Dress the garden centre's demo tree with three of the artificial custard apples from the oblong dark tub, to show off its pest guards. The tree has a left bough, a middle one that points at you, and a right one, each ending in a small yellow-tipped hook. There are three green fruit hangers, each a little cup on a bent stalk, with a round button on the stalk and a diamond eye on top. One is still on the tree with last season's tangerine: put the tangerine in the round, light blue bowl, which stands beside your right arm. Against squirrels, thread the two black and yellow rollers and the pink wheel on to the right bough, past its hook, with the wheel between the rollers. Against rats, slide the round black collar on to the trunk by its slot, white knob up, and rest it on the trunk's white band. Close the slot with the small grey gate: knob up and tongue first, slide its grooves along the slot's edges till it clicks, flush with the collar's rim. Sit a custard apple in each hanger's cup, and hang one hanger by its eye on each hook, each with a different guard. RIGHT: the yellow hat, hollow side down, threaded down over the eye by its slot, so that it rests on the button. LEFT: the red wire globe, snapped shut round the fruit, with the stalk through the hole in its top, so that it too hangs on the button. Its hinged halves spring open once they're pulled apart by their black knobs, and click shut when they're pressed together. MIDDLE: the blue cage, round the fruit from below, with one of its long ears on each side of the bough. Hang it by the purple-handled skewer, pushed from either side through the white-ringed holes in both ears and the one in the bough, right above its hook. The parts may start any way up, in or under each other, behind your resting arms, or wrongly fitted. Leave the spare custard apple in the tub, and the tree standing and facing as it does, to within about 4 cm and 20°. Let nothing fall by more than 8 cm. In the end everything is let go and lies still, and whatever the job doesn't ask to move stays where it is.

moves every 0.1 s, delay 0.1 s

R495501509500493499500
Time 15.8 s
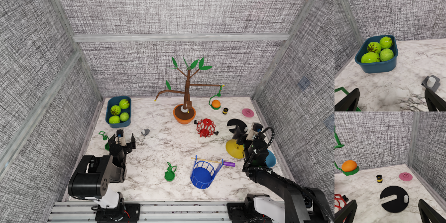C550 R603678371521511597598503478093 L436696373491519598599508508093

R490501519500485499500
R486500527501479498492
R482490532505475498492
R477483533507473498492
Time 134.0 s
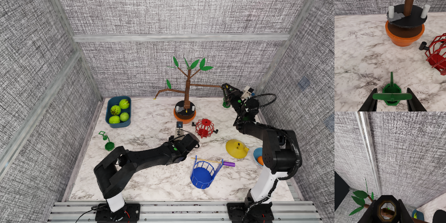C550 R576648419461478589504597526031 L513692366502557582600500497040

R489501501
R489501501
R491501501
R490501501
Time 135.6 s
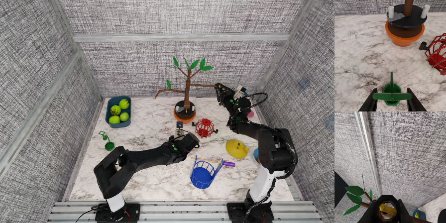C550 R567648420461478589504596526031 L513692366502557582600500497040

R490501501
R489501501
R490502501
R490503501
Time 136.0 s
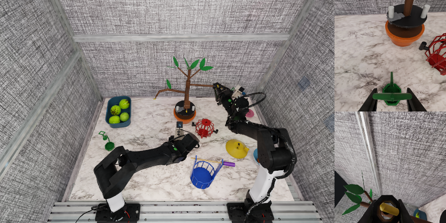C550 R564647420461477589504596526031 L513692366502557582600500497040

R490503501
R488503501
R490502501
R494502501
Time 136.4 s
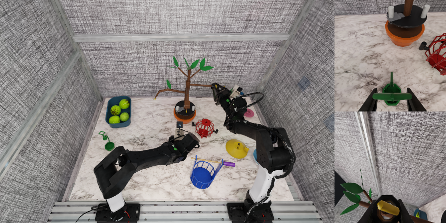C550 R562648420461477589504596526031 L513692366502557582600500497040

R497502501
R497503501
R497503500
R497503500
R497502500
R497502500
R497502500
R497502500
R497502500
R497502500
R497502500
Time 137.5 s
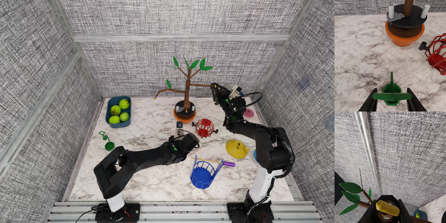C550 R562648420461478589505596526031 L513692366502557582600500497040

R498501500
hold
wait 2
R500500500500500500530
R500500500500500500530
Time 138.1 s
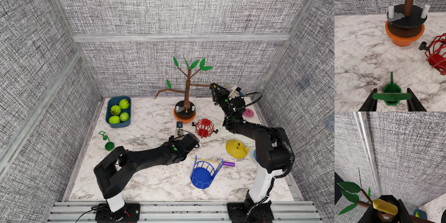C550 R561648420461478589505597526032 L513692366502557582600500497040

R500500500500500500526
hold
hold
hold
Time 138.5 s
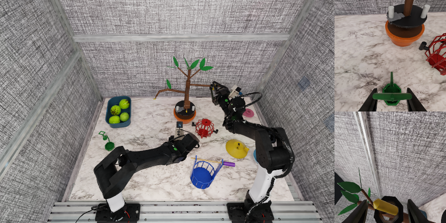C550 R561648420461478589505597526059 L513692366502557582600500497040

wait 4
R505504487 L500492488
R511508474 L500484476
R519514465497501497500 L490478469499502501500
R526507460497502494500 L478476469498503501500
R524500469498502493500 L473484479498501503500
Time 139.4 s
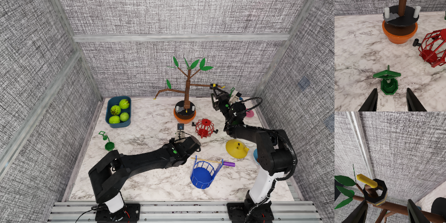C550 R563655414461484591506598520060 L513687359507557582600499493040

R522501478497503491500 L466495488495502504507
R519507484494502489500 L462504494493504506507
R519515486491503488500 L454508497492506507505
R516513488492502491500 L468504498494506505500
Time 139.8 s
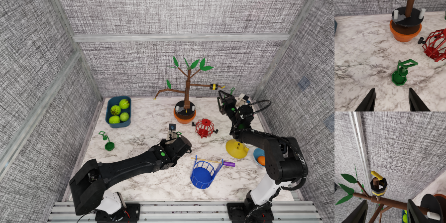C550 R570656409464490593515597516060 L502682355507560580600499492047

R516514489492502490500 L472502500494509505506
R517516489490502489500 L471504502493511505505
R521518487489503488500 L461507503492511506500
R516512488492503491500 L472505502494509505500
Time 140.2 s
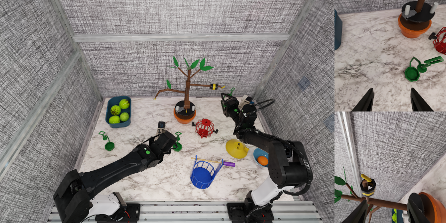C550 R576661408468503595527596506060 L487681356509565576599501488052

R515513489492502490500 L477505503494512505505
R517516489491503489500 L475508506492513505505
R522517489489504488500 L466510509491513505500
R518509490492504491500 L476507506494511504500
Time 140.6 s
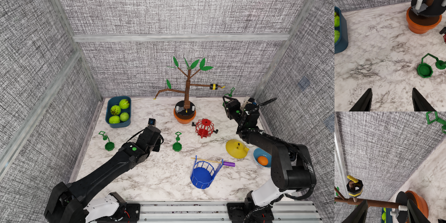C550 R580666406471516594536593496060 L475681359511569571598502483056

R519507492493504491495 L481507507494514504506
R520506494493505490495 L480508510493515504506
R525505495493506488500 L470508516492514504500
R521500496495505490500 L481505514495512503500
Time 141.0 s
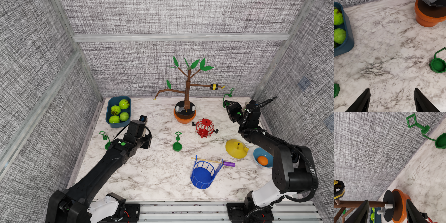C550 R584672405475527593543589486055 L466683361513574566597504477062

R521500496495505490500 L486502517496514502500
R522502496494505489500 L485501521496515501500
R526504497493506488500 L476501528495514501500
R522502497495505490500 L483500522497511501500
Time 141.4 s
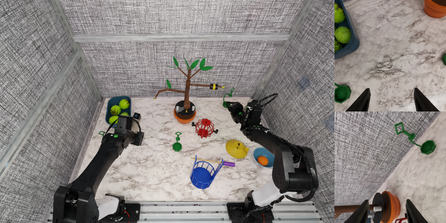C550 R588675405482536592552583478055 L457685366515578560595505470062

R522506498493505490500 L487502522497513501507
R522510499492505489500 L484503524496513501507
R526513500490506488500 L477504532495513501500
R522513499492506491500 L482505524496510501500
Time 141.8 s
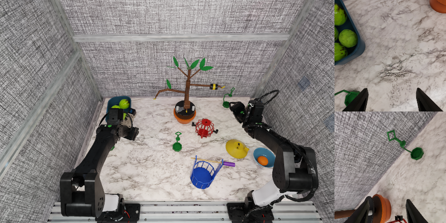C550 R594676406490543590560574471055 L447686375518582554592505462068

R523517499490506490500 L486506523496511501500
R524518500490506489500 L485506525496512500500
R527518502489507488500 L479507534496512500500
R523514500492506491500 L482508526496509500500
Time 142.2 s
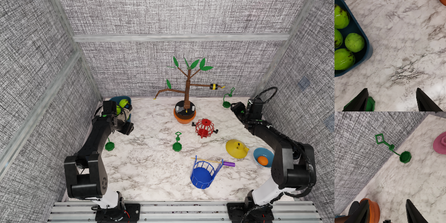C550 R599681407499552585566565462055 L440688383520585549589505455068

R523514499491506490500 L485510524496509500500
R525515501490506489500 L486510526495510500500
R528516503489507488500 L481511534495510500500
R524513501492506491500 L484512525495508499500
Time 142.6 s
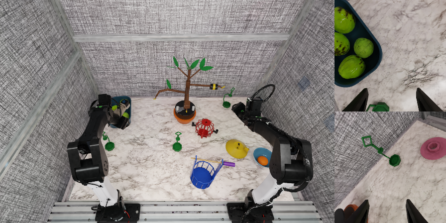C550 R603684408506558581570556455055 L434689391521587546587505450068

R524515499491506490500 L486515522494508499500
R525516501490507489500 L487514524494508499500
R529516504489508488500 L483514534494509499500
R524513501492506491500 L487515523495507498500
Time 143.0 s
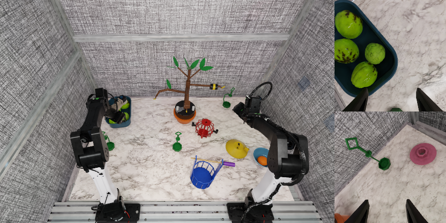C550 R609689411517564575573543447055 L427691402521589541583506445068

R526515500490507490500 L488521520493507498500
R528516502489507488500 L490524520492507498500
R529516506489508487500 L490523528494507498500
R534521507486509485500 L497536521494505497500
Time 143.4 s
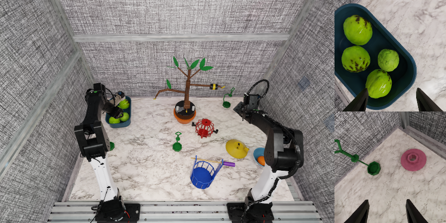C550 R614693414527567569575530441055 L422694412521590538580506441068

R538524507484510483500 L505545511493504496500
R539525509484510483500 L507536504494503496500
R537525505486509485500 L506524504497503497500
R534522501488508487500 L504514504499502497500
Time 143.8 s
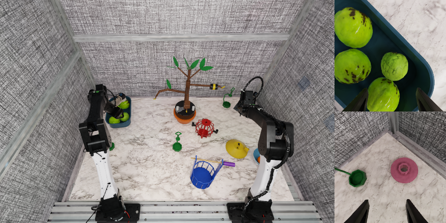C550 R622700420542570558574511434055 L421703414523592532580502440068

R528516498490507490500 L504509504500502498500
R523512499493506493500 L504509505
R519510499496505496500 L503509505
R518510498497504498500 L503509505
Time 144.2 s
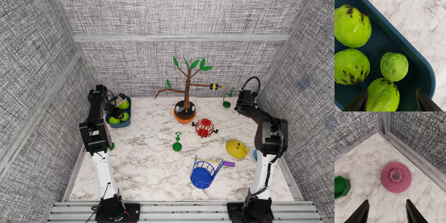C550 R627704422549570552572501431055 L421703414523592532580502440068

R517511498497503499500 L504509505
R516510499498503499500 L504509504
R514509500499503499500 L503509505
R513509500499503499500 L503509504
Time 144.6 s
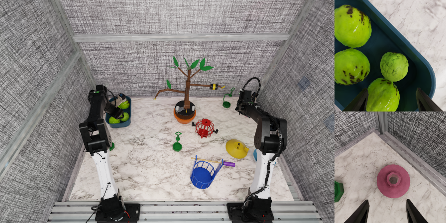C550 R630706423550571550572499430055 L421703414523592532580502440068

R513508501499503499500 L503509504
R512505501500503499500 L503509505
R511503499500503499500 L504509505
R510501497500503499500 L504509505
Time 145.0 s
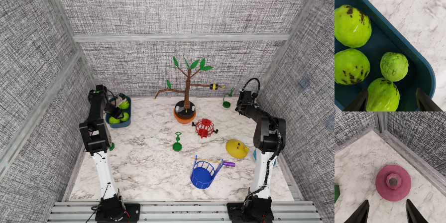C550 R631709424550571550572498431055 L421703414523592532580502440068

R510501498500503499500 L503509504
R510501498500503499500 L503509504
R510501498500503500500 L503509505
R509502497500503500500 L503509505
R509503496500503500500 L503509504
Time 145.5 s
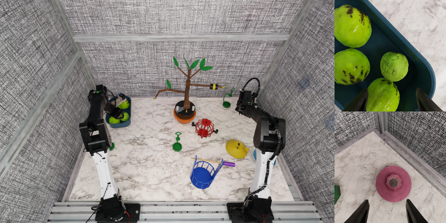C550 R631708424550571550572498431055 L421703414523592532580502440068

R509503496500503500500 L503509505
R509503496500503500500 L503509505
R509504496500503500500 L503509504
R509504496500503500500 L503509504
R509504496500503500500 L503509505
R509503496500503500500 L503509505
R509503496500503500500 L503509504
R508503496 L504509505
R506503497 L504509505
R505504497 L503509504
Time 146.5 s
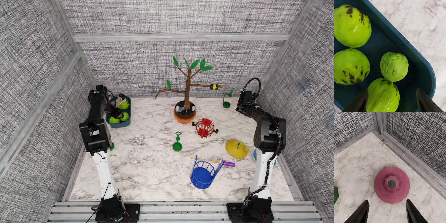C550 R632708424550571550572498430055 L421703414523592532580502440068

R505503497 L503509504
R505503497 L503509505
R505503497 L504509505
R505504497 L503509505
R505503497 L503509504
R505503497 L503509504
R504503497 L504509504
R504503497 L504509505
R504503497 L504509505
R504504497 L503510505
R504504497 L503509505
R504504497 L504509505
R504504497 L504509505
R504504497 L503509505
R504504497 L503509505
R503504497 L503509505
R502504497 L504509505
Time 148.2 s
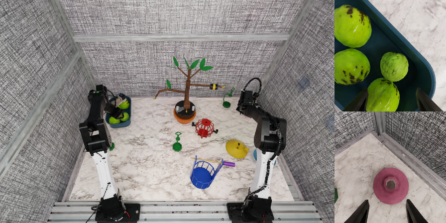C550 R633708424551570550571498430055 L421703414523592532580502440068

R502504497 L504509505
R501504497 L504509504
R500503498 L504509504
R500503498 L504509504
R500503499 L504509504
R501503498 L503509504
R500503499 L504509504
R500503499 L504509504
R500503498 L504509504
R500503499 L504509504
R500503498 L504509504
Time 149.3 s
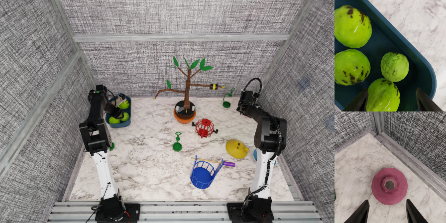C550 R633708423551570549571498429055 L421703414523592533579502439068

R500503498 L503508503
R500503499 L503504502
R500503499 L502499502
R500502499 L501497502
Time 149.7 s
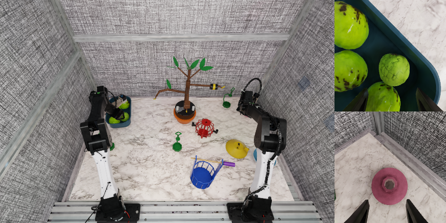C550 R633708423551570549571498429055 L422706414524592531579500439068

R500502499 L501497501
R500502499
R500502499
R500502499
R503506501 L505503502
R506510504 L508508504501501498500
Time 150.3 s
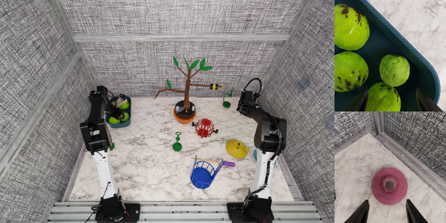C550 R633708423551570549571498429055 L422705415525591532579500438068

R509512507 L511512506
R510510510501501500500 L511517505
R510504514 L509521503
R508499516503500499500 L506523502497499498500
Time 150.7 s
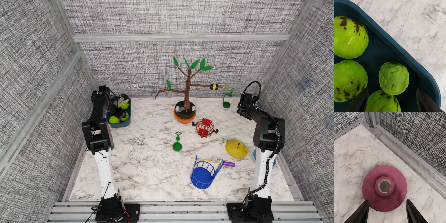C550 R636715423552572546569496428055 L425706417526590534577502437068

R505496514503500499500 L503518501497498499500
R505496512503499499500 L502517500498497499500
R505498510 L502513501498497499500
R506499510 L503513501498498499500
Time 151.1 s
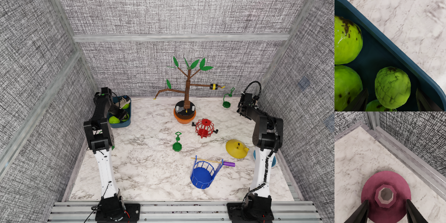C550 R638717426552571547569497427055 L426711418526590533577501436068

R505499509 L502510500
R503499507 L502511501
R501499504 L502511501
R500499504 L502511502
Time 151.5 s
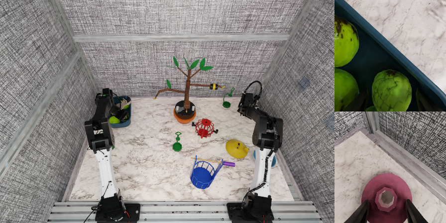C550 R639717428553570548568498427055 L427713419527591533577501436068

R500499503 L502510502499497499500
R500499503 L501509500499497499500
R500499503 L500507499498497499500
R500499503 L500507497498497499500
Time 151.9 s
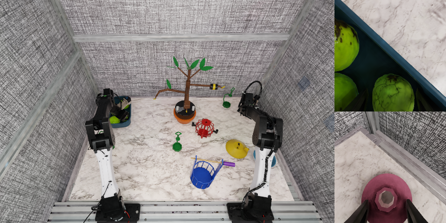C550 R639717428553570548568498427055 L427714420527590534577501436068

R500499503 L500507497497498499500
R499499503 L500507497497498499500
R499499502 L500507496497498499500
R499499501 L500505496498498500500
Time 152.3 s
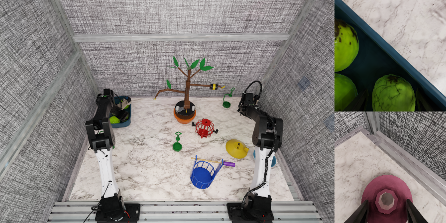C550 R639717428553570548569497427055 L427715420527590534577501436068

R498499501 L500504497498498500500
L500504497498498500500
R498499501 L500504496498498500500
R498499501 L500503496498498500500
R498499501 L500504496498498500500
L500504496498498499500
L500504496498498499500
L500504496498498499500
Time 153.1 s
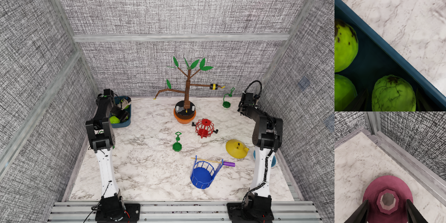C550 R639717428553570548569498428055 L427715420527590534577501436068

L500504496498498500500
L500504496498498500500
L500502496498498500500
L500501497498498500500
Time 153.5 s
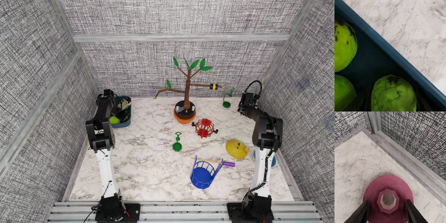C550 R639717428552570548569498428055 L427716420527590534577501436068

L500501497498498500500
L500501497
L500501497
L500501497
L500501497
L499501497
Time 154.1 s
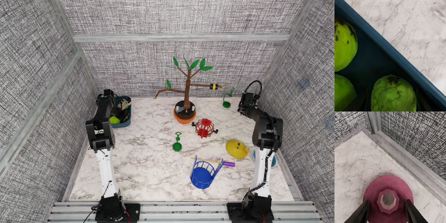C550 R639717428552570548569498428055 L427716420527590534578500437068

R500500500500501500495 L500501497498499500495
R500500500500501500495 L500501497499500500495
R500500500500501500490 L499501497499500500490
R500501500500501500490 L499501498499500500490
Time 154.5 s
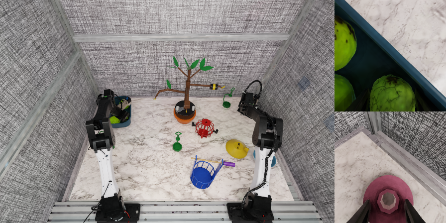C550 R639716429552570548569498428047 L427716420527591533578500438061

R500501500500501500490 L499500498499500501490
R500501500500501500490 L499500498499500501490
R501501499500501500490 L499500499500500501490
R500502499500501500490 L499500499500500500490
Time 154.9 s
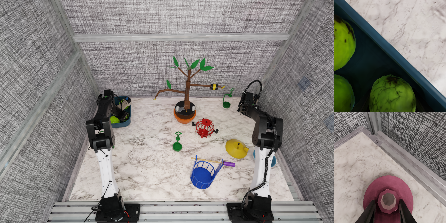C550 R639716429552571548569498428032 L427716419527591533578500438052

R500502499500501500490 L498500499500500500490
R500502499500501500495 L498500499500500501495
R500502499500501500495 L499500499500500501495
R500502499500501500495 L498500499500500501495
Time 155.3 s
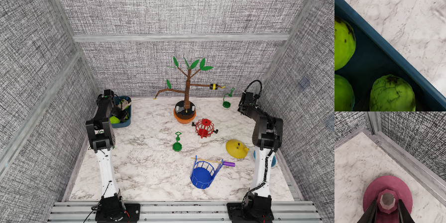C550 R639716429552571548569498428032 L428716419527591533578499438051

R501502499500501500505 L498500499500500500505
R501502499 L498500499
R501502499 L498500499
R500502499
L498500499
R501502499 L499500499
R501502499
R501502499
hold
hold
hold
R501502499
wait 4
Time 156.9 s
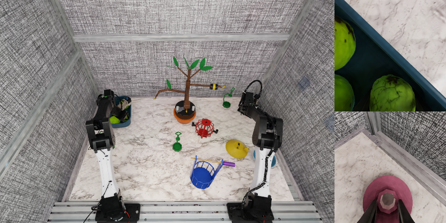C550 R639716429553570548569498427032 L428716419527590533578500438051

hold
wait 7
R499501500500500500518 L500494499
R499501499500500500518 L500488499
R500500500500500500512 L500482499
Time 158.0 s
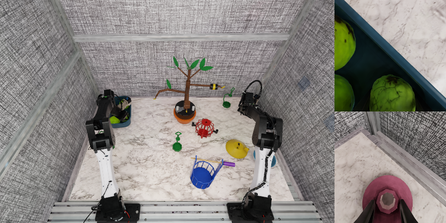C550 R639717428553570548569498427043 L428716419527590533578500438051

L500476499
R500498500500504501500 L499471503
R501498501500510501500 L498467506503500501500
R502498501500513501500 L498468507504500501500
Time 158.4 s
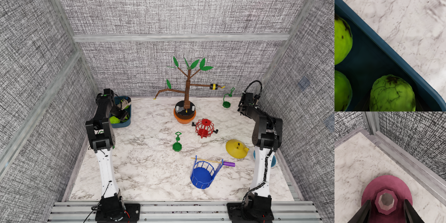C550 R640717429554570546566498425049 L428712418527591530578497438051

R501498500499513500500 L499472506503500501500
R498498496498512500500 L499478504
R497498495498508500500 L499483504
R498498495498507501500 L498487504
